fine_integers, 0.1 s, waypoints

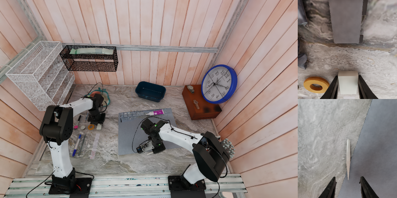R 175 -143 55, -1 -2 -100, 94 35 -1, 40. L 364 236 13, -3 1 -100, -1 -100 -1, 32. Camera -105 -59 853, 64 -5 -77, -3 -100 4
17482,-14284,5526,17927,25763,-304,4030,36390,23624,1339,-31310,147,504,3214

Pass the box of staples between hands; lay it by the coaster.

17508,-14003,4242,17935,25746,-378,3960,36671,23594,1457,-31360,106,229,3919
